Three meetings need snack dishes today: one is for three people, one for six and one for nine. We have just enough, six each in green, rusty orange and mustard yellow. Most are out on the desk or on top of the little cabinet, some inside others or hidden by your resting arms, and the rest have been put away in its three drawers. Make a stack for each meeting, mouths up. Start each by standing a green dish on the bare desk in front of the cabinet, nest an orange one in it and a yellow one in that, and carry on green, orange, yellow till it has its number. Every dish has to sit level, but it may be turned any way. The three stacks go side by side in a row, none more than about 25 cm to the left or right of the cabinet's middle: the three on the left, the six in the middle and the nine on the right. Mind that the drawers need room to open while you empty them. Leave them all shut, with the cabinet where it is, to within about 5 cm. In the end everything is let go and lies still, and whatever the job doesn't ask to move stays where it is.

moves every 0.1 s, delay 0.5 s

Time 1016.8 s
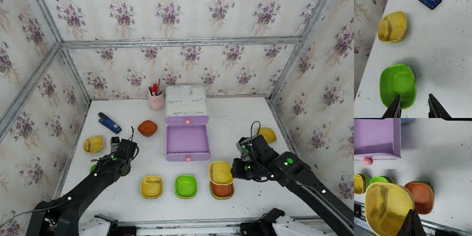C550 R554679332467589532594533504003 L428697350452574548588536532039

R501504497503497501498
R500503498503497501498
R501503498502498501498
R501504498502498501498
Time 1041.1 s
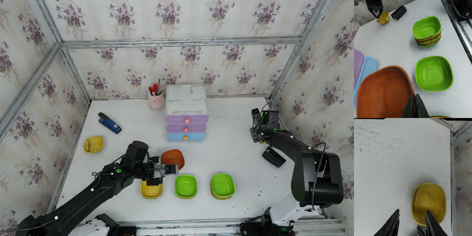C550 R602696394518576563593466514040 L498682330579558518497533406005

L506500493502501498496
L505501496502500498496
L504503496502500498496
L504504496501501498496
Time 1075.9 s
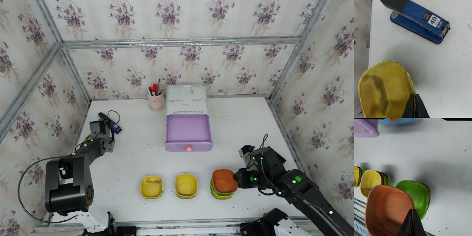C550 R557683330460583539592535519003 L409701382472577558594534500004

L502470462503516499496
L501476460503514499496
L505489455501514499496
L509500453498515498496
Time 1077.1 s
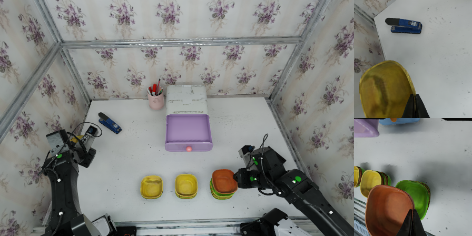C550 R557683330460583539592535519003 L409677353496575566588534467004

L547505482499515497496
L548505485500515497496
L547504486500514497496
L543504487498510497496
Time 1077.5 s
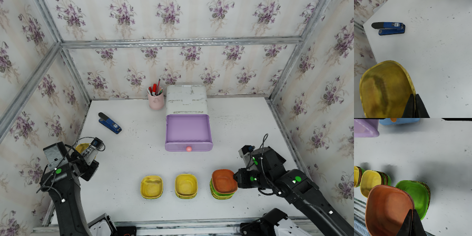C550 R557683330460583539592535519003 L418677342504574567583535456004

L542506488497508497496
L540507489497506498496
L537507489497504498496
L535505492498502498496
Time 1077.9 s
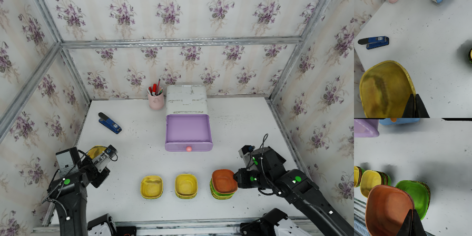C550 R557683330460583539592535519003 L433676338517573566572537441004

L534503495499501498496
R498505508503499502498 L534502497500501499496
R497510515506497504498 L534502499501501499496
R500520517505499504498 L535501500501501498496
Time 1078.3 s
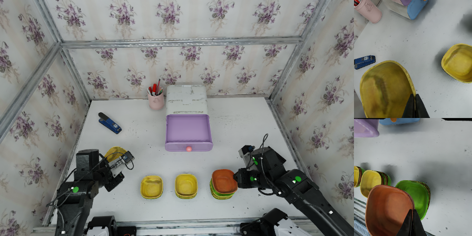C550 R557683330460583539592535519003 L450676334530573561560535428004

R501522515504500503498 L536499501502501498496
R500522508502499502498 L538497501503501497496
R499522503501499501498 L539494502503502497496
R499512503 L541490503504503495496
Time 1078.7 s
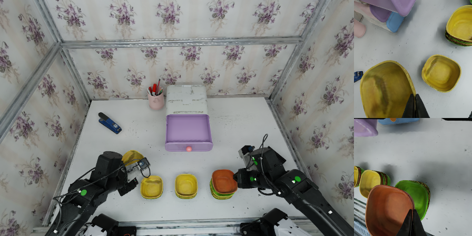C550 R558685330461583539592535519003 L464677330537575555550534420004

R499503505503499501498 L543487504504504494496
R498497505504499501525 L545486502504505494496
R497497504503498500525 L545486501504506494496
R497497503503498500517 L546486500504506494496
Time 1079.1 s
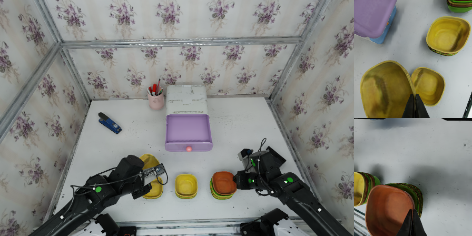C550 R560695331462584538592534516003 L478680327541577549540533414004

R498497503503499500500 L546487500503506494496
R504489500500499499500 L547487500503507494496
R509481496497499498500 L548487500503507494496
R508467501500498500515 L548488498503508494496
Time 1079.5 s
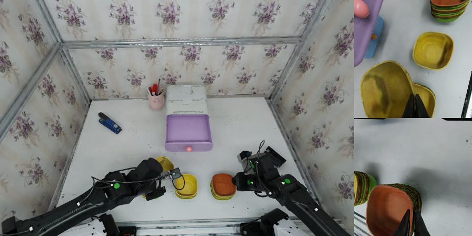C550 R560697332462584538592534517026 L491680325545578544530533411004

R504457508504496502515 L549488497502509494496
R509465515505499502522 L549488496502510495496
R517474520503503502515 L550489495502511495496
R526484522501507501521 L551490493502512495496
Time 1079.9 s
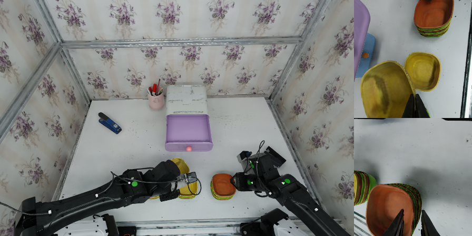C550 R561696331463585537593533516027 L505680324550577539521533408004

R527487523501507501513 L549492493501513495496
R516489516502503501507 L535491496501509495496
R513489514503501501513 L531492496501508495496
R512490514503501502512 L529492496501508496496
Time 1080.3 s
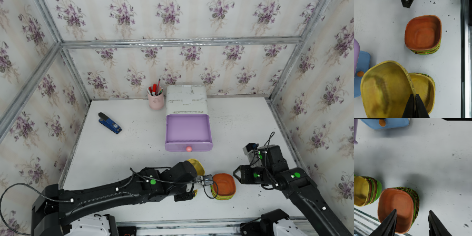C550 R565685337464583543593533514055 L519680322554577535512533407004

R514488516503502502506 L531493496501508496496
R510489514503501502500 L526494497501507496496
R507489513504500501511 L520496497501506497496
R506489511504500501510 L518497498501505497496
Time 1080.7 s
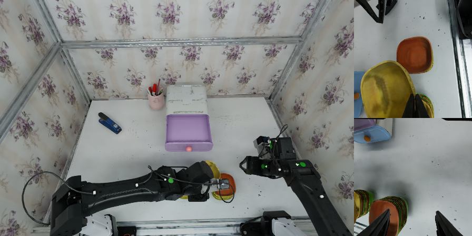C550 R573685342469585543594533504074 L530680320558576529503533406004

R506489512504500501506 L517497498500505497496
R506489512504500501500 L516498499500504497496
R505490512504500502500 L515497499500504497496
R505489512505500502500 L515497499500504496496
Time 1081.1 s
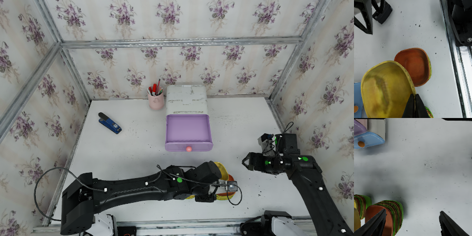C550 R578685345471585543594533499084 L537681319560576525497534406004

R505489512505500501500 L515497498500504497496
R503489511505499501500 L512496498500504497496
R500489510505499501500 L510494499501503497496
R499489508505498501500 L508494500501502496496
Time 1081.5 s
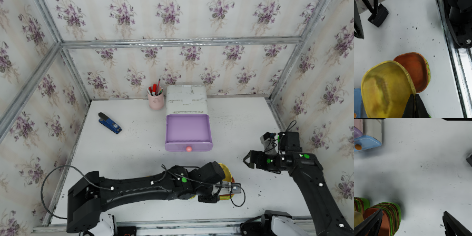C550 R581685347472586543594533496090 L540683319560576523494533406004

R499489507505498501500 L507493500501501496496
R499489507504499501500 L507494500500501497496
R499489507504499501500 L506495500
R499491506504499501500 L505495500
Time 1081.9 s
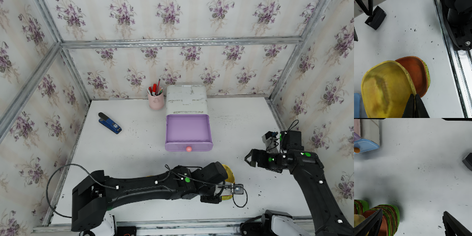C550 R582685348472586544594533495090 L542684319561576521492533406004

R499495504 L504496500
R499498501 L502498500
hold
hold
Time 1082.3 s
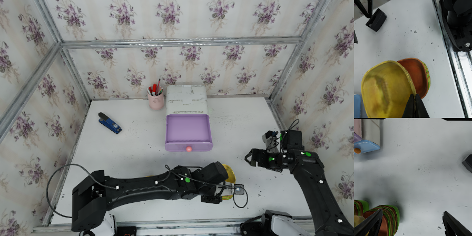C550 R582684349472585545594533497090 L543683318562576521492533406004

hold
L496508499500505504497
L492517497500510508497
L491521496500512510496
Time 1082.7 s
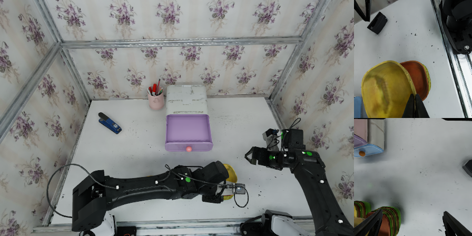C550 R582683350471584547594534498090 L544682318563575521492534406004

L489523497500512511496
L493518499500510509497
L496512499500510507497
L502509501501507504497
L504509502501505501497
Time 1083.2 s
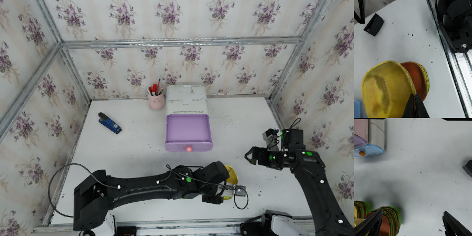C550 R582683350471584547594534498090 L544685317562577517483533407004

L497521500499503503497
L490531498498502506497
L488528498498501506497
L489522498498500505497
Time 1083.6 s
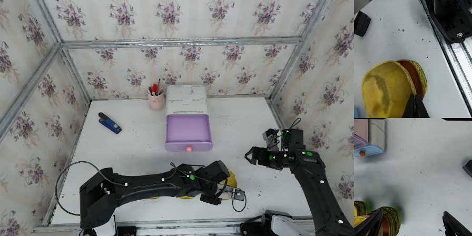C550 R582682350471583547594534498090 L544688317559580512473533410004

L495509497499501502524
L500500495500501500524
L499501495499501501517
L498502496
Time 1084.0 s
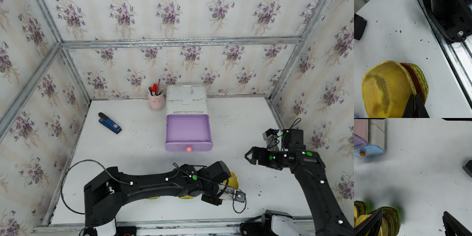C550 R582682350471583547594534498090 L545693317557581510469532411004

L493491495499499503500
L488481492499498504500
L486469494502495504500
L484459498504491503500
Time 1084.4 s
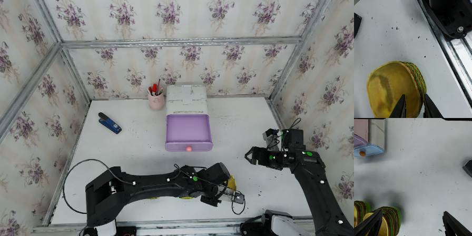C550 R582682350471583547594534498090 L545694317557581510469533411026

L474460510506487503500
L464466520507483504500
L454480527508482506495
L450488532508482507495
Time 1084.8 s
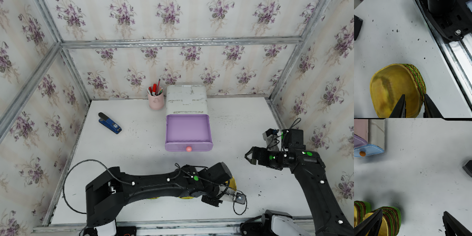C550 R582682350471583547594534498090 L545690315557582509468532411026

L449494534507483506495
L447501531506485507500
L447505529506486507500
L449505528506487507500
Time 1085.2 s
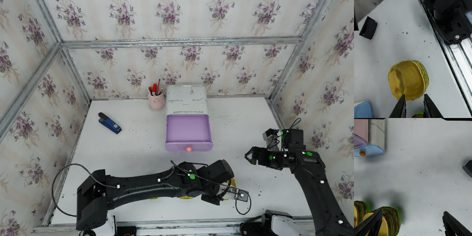C550 R582682350471583547594534498090 L541678318556580520476539411025

L450504527506487506500
L451503528506488506500
L450503528505487506494
L451502528505487507494
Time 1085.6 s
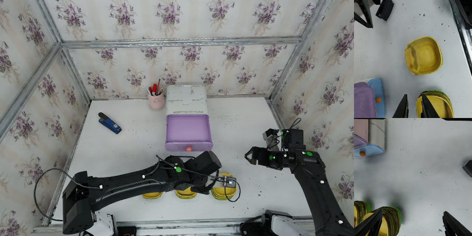C550 R582682350471583547594534498090 L529675328551579533488545411020

L458498528505489506495
L464495527505491506500
L475494529504494505500
L485491532503497504500
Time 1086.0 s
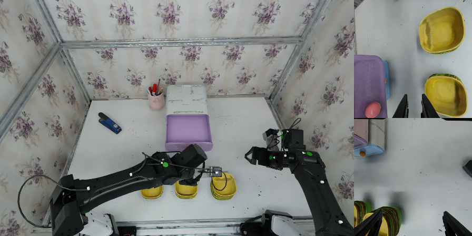C550 R582682350471583547594534498090 L517674337544579543498549413018

L492492537502498503500
L494498540500499503500
L493505539499500503500
L493504540499500503500
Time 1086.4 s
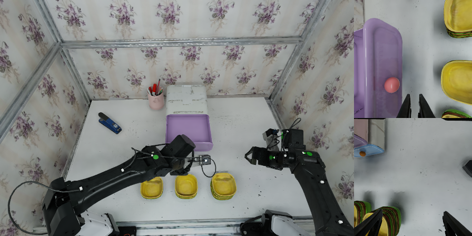C550 R582682350471583547594534498090 L508673347538578551505553415013

L494502541
L495500542
L494501542499500502500
L493501542
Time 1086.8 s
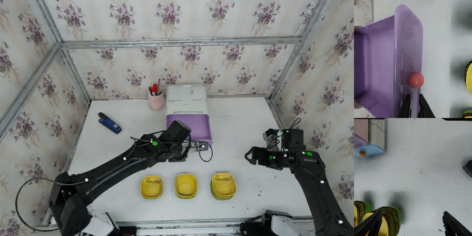C550 R582682350471583547594534498090 L507670360536577553507554416013

L493501540499498502500
L492502537
L492501532499497502500
L493501530500497501500
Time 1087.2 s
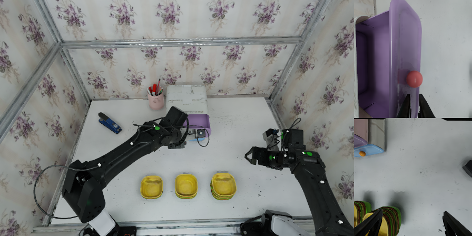C550 R582682350471583547594534498090 L506670374535577553507554416013

L493501518
L493502509
L493503503
L494502503
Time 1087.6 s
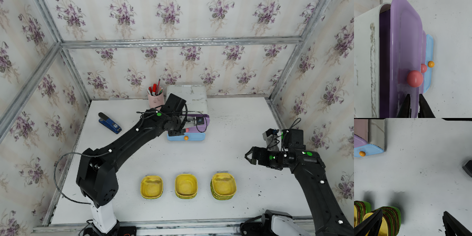C550 R582682350471583547594534498090 L506670388534577554508555417013

L492501492499498501500
L491499481498497502500
L492495473498497502500
L492490469499497501500
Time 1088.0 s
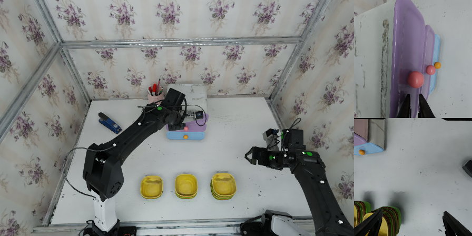C550 R582682350471583547594534498090 L506669392534577554509555417013

L494486470
L493490476
L492488477498498501517
L492487475498498501517
L492489478498498501509
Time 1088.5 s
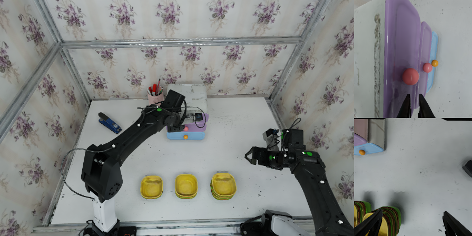C550 R582682350471583547594534498090 L505669388533578554508555417013

L493490483498497501500
L492495488498497501500
L492498491498497501500
L494497492
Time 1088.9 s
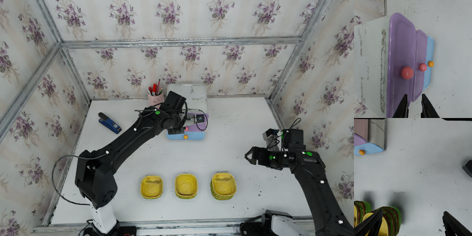C550 R582682350471583547594534498090 L505665383534577555508555417029

L494497493
L495497493
L496497494
L497499496
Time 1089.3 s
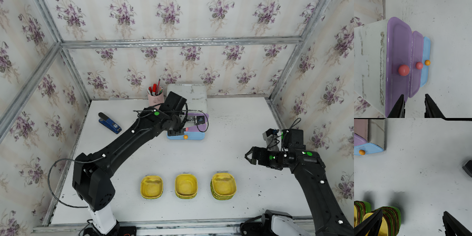C550 R582682350471583547594534498090 L505663380534577554508555417029

L498504498
L499506500
L500506500
L500503501
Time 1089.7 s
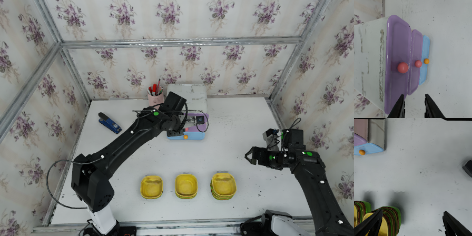C550 R582682350471583547594534498090 L504661379533577555510555417029

L501503501
L501503501
L501503501
L501502501
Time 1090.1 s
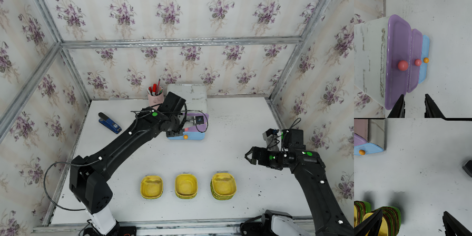C550 R582682350471583547594534498090 L504661378533577554510555417029

L501502501
L501502501
L501502501
L501502501
L501502501
L501502501
L501502501
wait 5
L490501497501499499505
L480503493502497498505
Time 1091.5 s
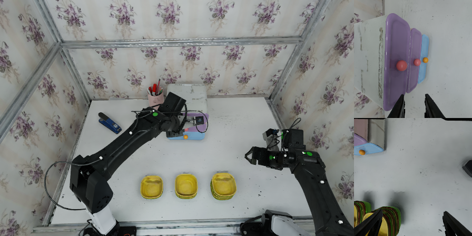C550 R582682350471583547594534498090 L504662378532578554510554416029

L468504486502496499509
L461494484504495497507
L460487485506495496509
L461490484505496497506
L463496483504496498509
L463500482503497498506
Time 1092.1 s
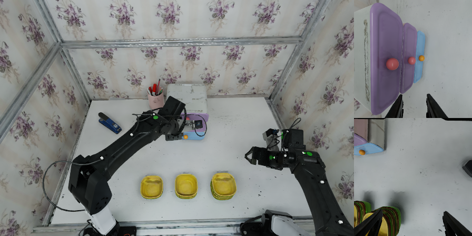C550 R582682350471583547594534498090 L500670375529581551509551415037

L463501482503497498509
L463500482503498498506
L465500482503499498509
L467501481502499498506
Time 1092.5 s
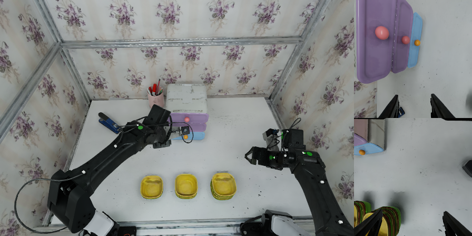C550 R582682350471583547594534498090 L486670369527579555515553417048

L467503480501500498509
L468504479501500498506
L467505479501500498509
L467505478501499498506
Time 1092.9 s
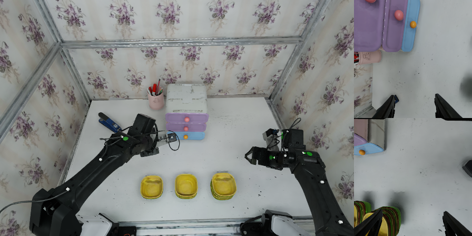C550 R582682350471583547594534498090 L473674363523579557519554418059

L467505479501499498509
L468506478501499498506
L480504483
L483504484500501499506
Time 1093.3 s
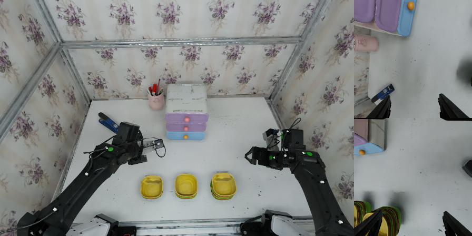C550 R582682350471583547594534498090 L461677357521579558524554419070

L485504486500501499506
L482505485499500499500
L488503487
L492501489500502498506
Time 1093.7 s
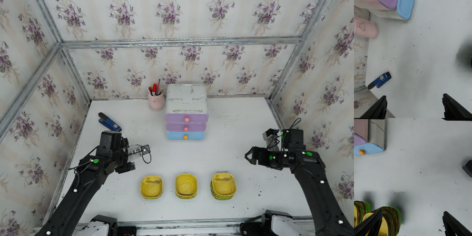C550 R582682350471583547594534498090 L449679352517577561530555422078

L494502489500502498506
L493502489500501498500
L495501490
L496501491499501498500
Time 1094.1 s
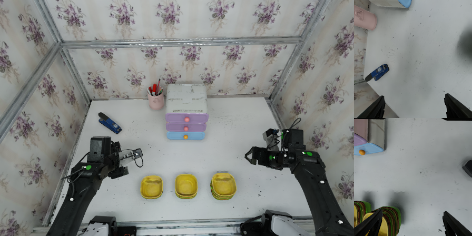C550 R582682350471583547594534498090 L443681349515577562532555423084

L497501491
L497501491500501498500
L498501491
L500500493
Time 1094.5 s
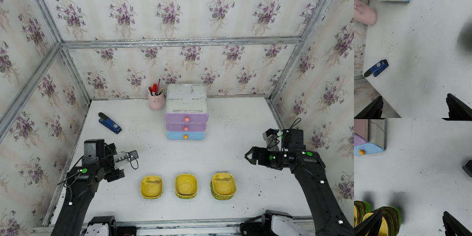C550 R582682350471583547594534498090 L439682348514577562533555424089

L503498494
L504499495
L504499495
L504499495
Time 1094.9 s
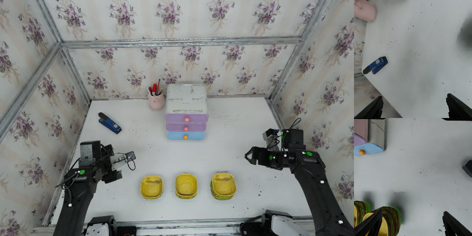C550 R582682350471583547594534498090 L437683346513577562535555424089

L503499495
L502499497
L501500498
hold
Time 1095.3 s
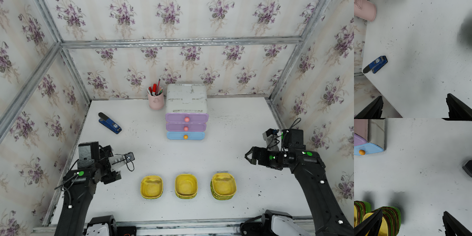C550 R582682350471583547594534498090 L437683346514577562534555424089

hold
hold
hold
hold
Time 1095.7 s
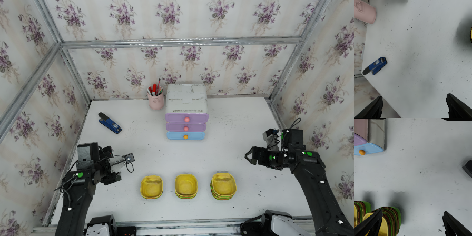C550 R582682350471583547594534498090 L437682345516577562534555423089

hold
hold
hold
hold
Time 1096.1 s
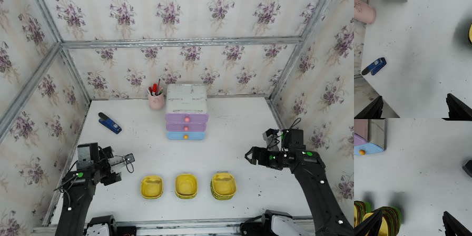C550 R582682350471583547594534498090 L437682345516577562534554423089

hold
hold
hold
hold
